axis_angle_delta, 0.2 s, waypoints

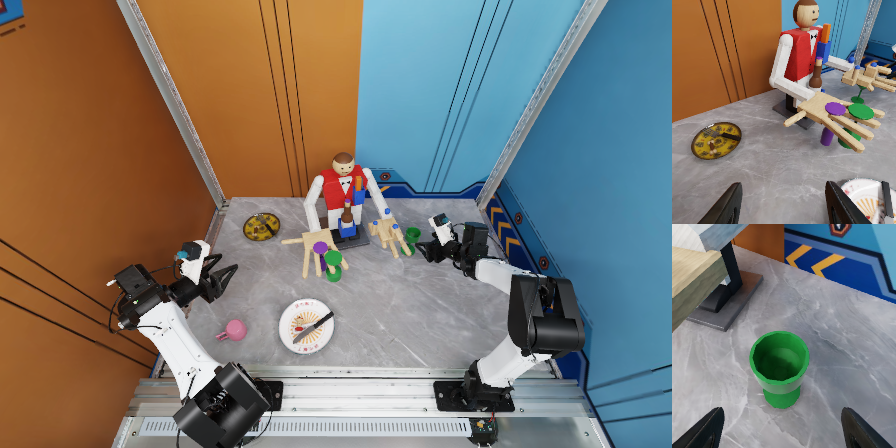R 443 -248 123, 72 47 -50, 55 -84 0, 78. L 249 340 288, 80 -54 -25, -56 -83 0, 57. Camera -123 55 885, 64 1 -77, 0 -100 -1

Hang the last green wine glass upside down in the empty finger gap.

right position: 0.3 0.2 0.0; rotation: -0.07 -0.61 -0.79 0.4; gripper: 7.8
left position: 0.0 0.0 0.0; gripper: 5.6
